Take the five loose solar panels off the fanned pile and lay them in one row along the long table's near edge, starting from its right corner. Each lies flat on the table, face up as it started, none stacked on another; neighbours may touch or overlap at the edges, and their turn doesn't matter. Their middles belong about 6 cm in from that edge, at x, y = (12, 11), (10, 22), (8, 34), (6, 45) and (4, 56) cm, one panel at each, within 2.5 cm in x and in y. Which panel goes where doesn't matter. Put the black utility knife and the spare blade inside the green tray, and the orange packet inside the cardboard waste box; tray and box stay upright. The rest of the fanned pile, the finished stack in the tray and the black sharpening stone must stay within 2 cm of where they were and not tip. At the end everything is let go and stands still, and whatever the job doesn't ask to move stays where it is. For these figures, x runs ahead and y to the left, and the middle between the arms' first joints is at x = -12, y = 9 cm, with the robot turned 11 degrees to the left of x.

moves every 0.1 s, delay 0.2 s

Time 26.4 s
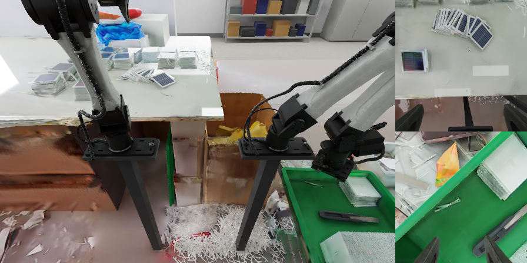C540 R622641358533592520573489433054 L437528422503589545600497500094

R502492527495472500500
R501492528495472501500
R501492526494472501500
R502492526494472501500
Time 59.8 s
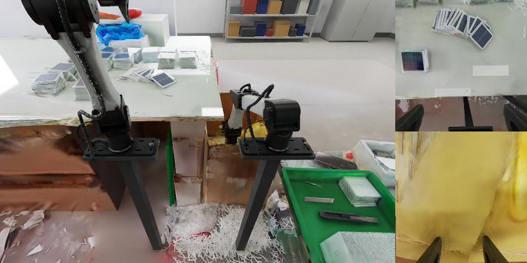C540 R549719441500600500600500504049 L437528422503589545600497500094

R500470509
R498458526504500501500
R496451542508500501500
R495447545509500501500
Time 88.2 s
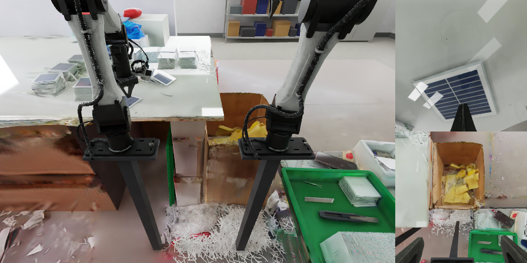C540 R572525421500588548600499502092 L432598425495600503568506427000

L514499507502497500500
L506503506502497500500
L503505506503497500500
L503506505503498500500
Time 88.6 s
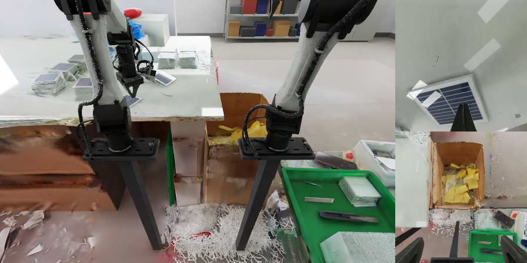C540 R572525421500588548600499502092 L437599426495600503569506428000

L503505503
L503506501
L503507500
L503508500
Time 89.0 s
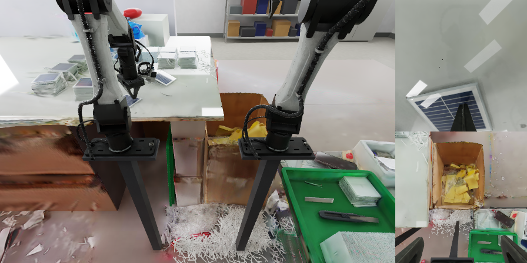C540 R572525421500588548600499502092 L437601427495600504570507429000

L503505500
L503505499
L503505498
L503505498
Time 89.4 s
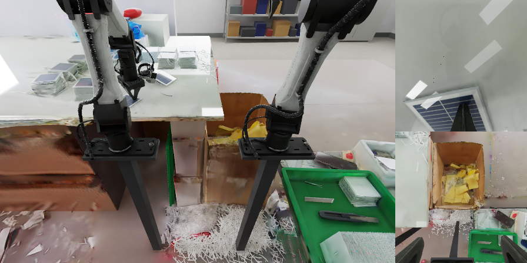C540 R572525421500588548600499502092 L437602428494600504570507429000

L503505498
L503505498
L503505498
L503505498
L503505498
L499505495
L494504492
L485504486
L479503480
L471502475
L470501471
L472501469496502500500
L474501469496503500500
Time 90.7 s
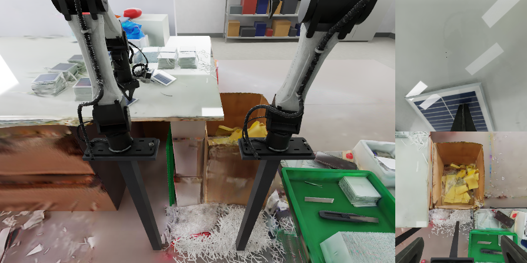C540 R572525421500588548600499502092 L430602426495600508572509431000

L474502469496503500500
L475502468497503500500
L475503469497503500500
L475502469497503500500
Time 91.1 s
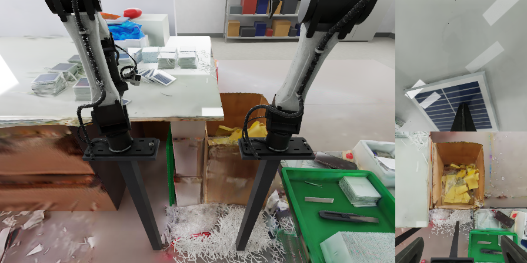C540 R572525421500588548600499502092 L421602420495600508572509432000

L475504472496504499500
L474504474496504499500
L473503479496504499500
L475504484496504499500
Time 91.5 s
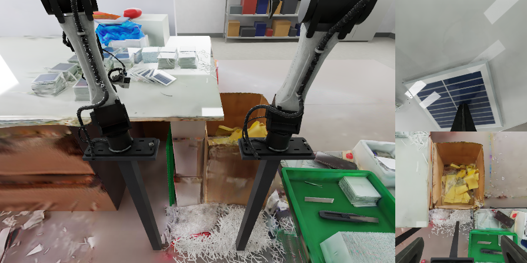C540 R572525421500588548600499502092 L412602414495600508573510432000

L482504488496504499500
L484504490496503499500
L486502491497503499500
L485502491497502499500
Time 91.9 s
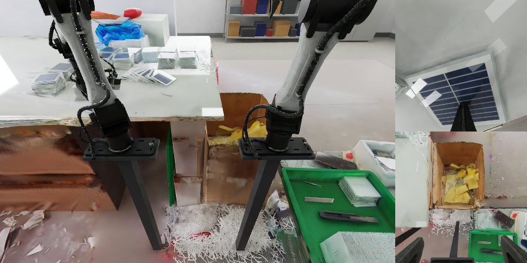C540 R572525421500588548600499502092 L404602412495600508572509431000

L487502491497501499500
L490503492497501499500
L491502493497501499500
L490502493497501499500
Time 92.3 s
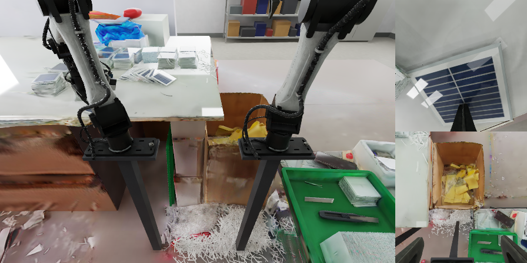C540 R572525421500588548600499502092 L400602411495600508571509430000

L489501493
L490500493
L493501494
L496500494
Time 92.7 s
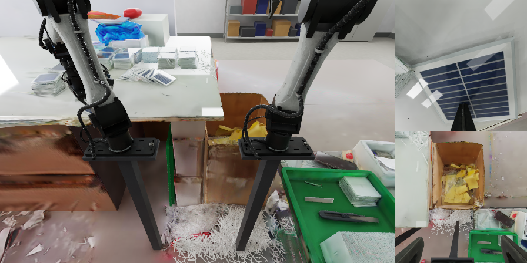C540 R572525421500588548600499502092 L397602411495600508571509430000

L498500495
L498500495
L500500500500500500500
hold
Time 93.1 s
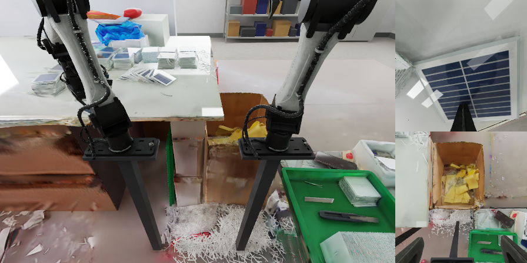C540 R572525421500588548600499502092 L396602411495600507571508430000

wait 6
L500494500
L500489500
L500475500
L500462500
L504451506
L510445509
L520452516503500499500
L530462522503500497500
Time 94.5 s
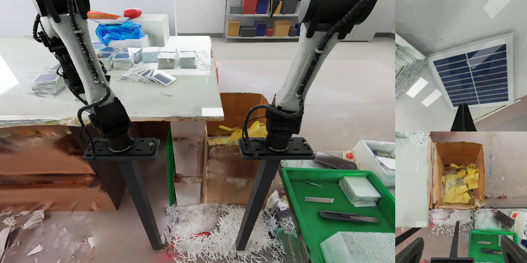C540 R572525421500588548600499502092 L395596412495600506571508430000

L536475526503499495500
L537481529504498495500
L536484531504497494500
L536488533504497494500
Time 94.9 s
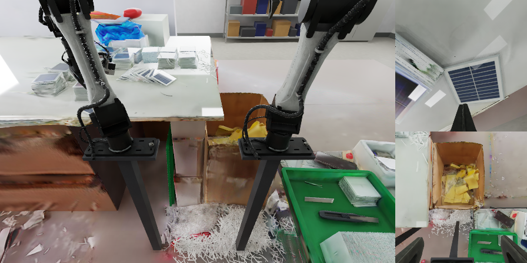C540 R572525421500588548600499502092 L401588419495600507568509427000

L535490534504496493500
L536492534504496493500
L536491534505496493500
L536490535505497493500
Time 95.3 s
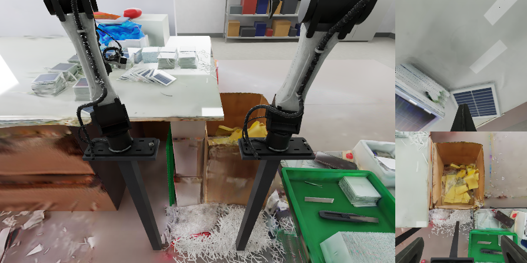C540 R572525421500588548600499502092 L410587429497599510568509427000

L537490536505497493500
L536489537505497493500
L537490536505497493500
L537490535505497492500
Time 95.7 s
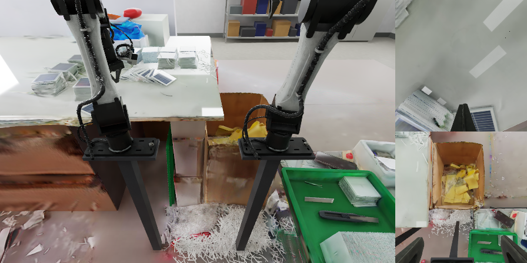C540 R572525421500588548600499502092 L420588440500599512568509427000

L537490535505497492500
L537489535505498492500
L537489535504498493500
L538489535504498493500
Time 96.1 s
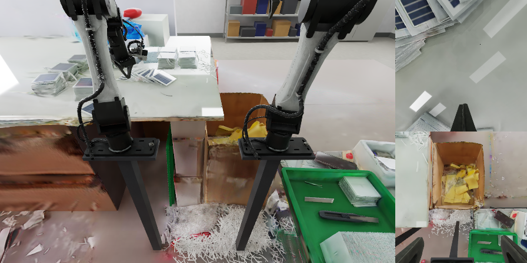C540 R572525421500588548600499502092 L429588451503599515569509428000

L538490534504498492500
L538490532503498492500
L538490532503498492500
L538490532503498492500
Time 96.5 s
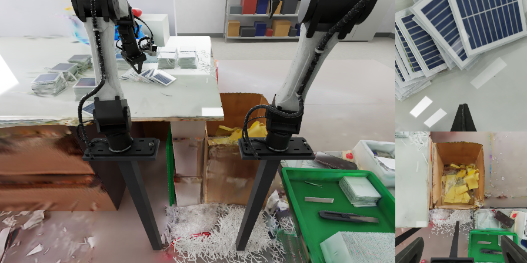C540 R572525421500588548600499502092 L438588462506598519569510428000

L539491531503499492500
L539491530502499492500
L529491520501499493500
L526497515501499493500
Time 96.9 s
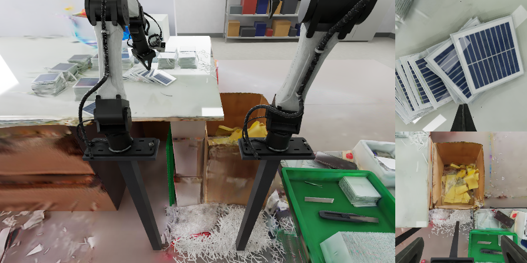C540 R572525421500588548600499502092 L447588473509597522569510428000

L523502511500498494500
L520503511501499494500
L518505509501499495500
L515504506502500495500
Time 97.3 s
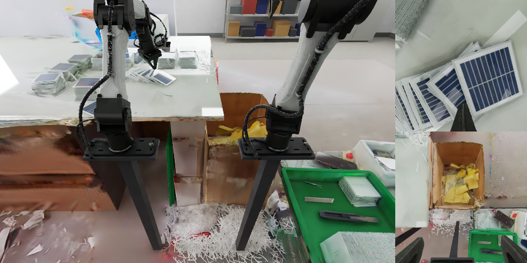C540 R572525421500588548600499502092 L452590479511597523570509429000

L513503506503500495500
L512505506503500495500
L512507504502500495500
L512508503501500496500
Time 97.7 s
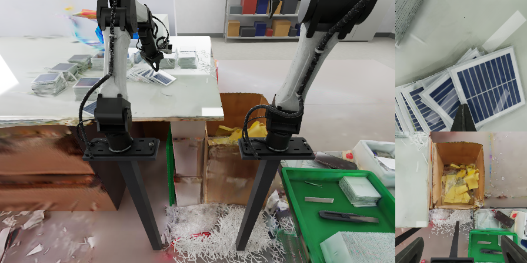C540 R572525421500588548600499502092 L454593479511597522570508429000

L512508503501500496500
L512508502501500496500
L511508501501500496500
L510508500501500496500
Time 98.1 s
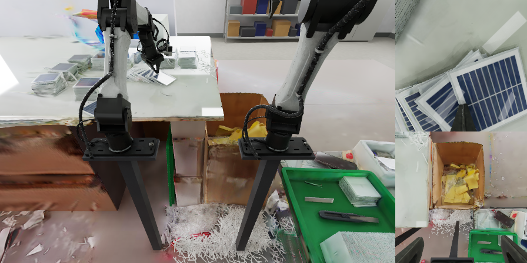C540 R572525421500588548600499502092 L454595480511597523570508429000

L509507499500500496500
L507506498
L506506497
L506506497
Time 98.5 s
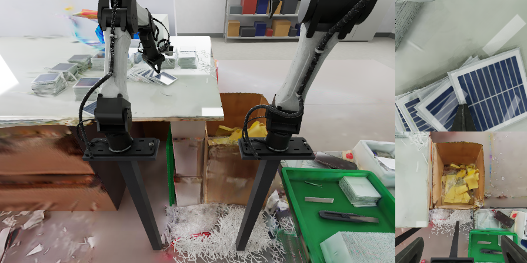C540 R572525421500588548600499502092 L455596481513596525570509429000

L506506497
L506506497
L506506497
L510507494
L514509491498500499500
L521510485497500500500
L525512480496500501500
L527512475495499502500
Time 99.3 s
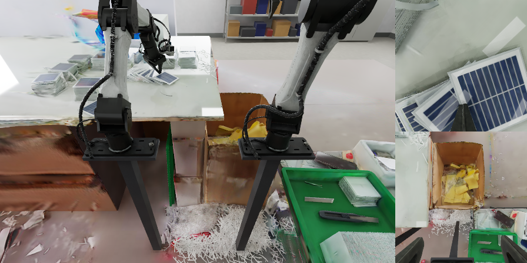C540 R572525421500588548600499502092 L457596481515595526570509429000

L526510474494499503500
L523508473494498504500
L521507474494498504500
L518506471495497505500
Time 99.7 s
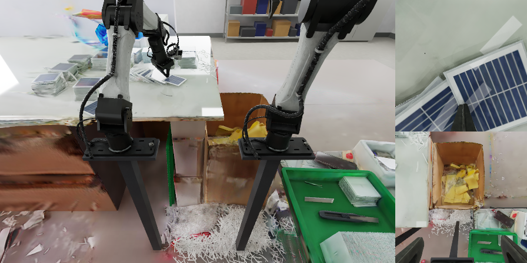C540 R572525421500588548600499502092 L467600477515596524568507427000

L517504472496498505500
L511501468495498504500
L507503461493499504500
L498503457491499504500
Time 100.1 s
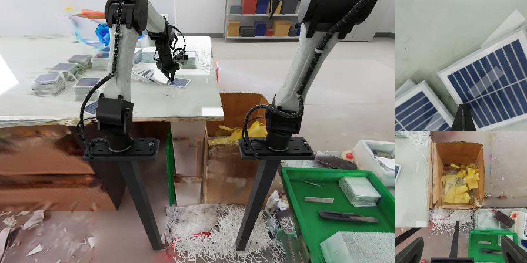C540 R572525421500588548600499502092 L472602471510597523568510427000

L491502455490498505500
L485503455490498505500
L482504454489498506500
L480503453489498507500
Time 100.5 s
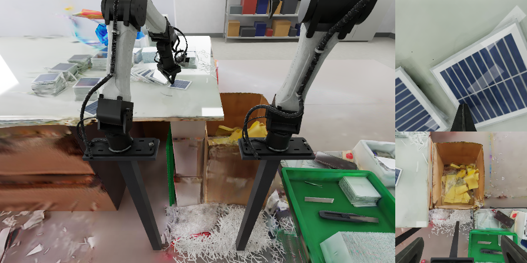C540 R572525421500588548600499502092 L473602464508597521568510427000

L478503454489499507500
L477504452489499507500
L477504453488499507500
L480503460489499506500
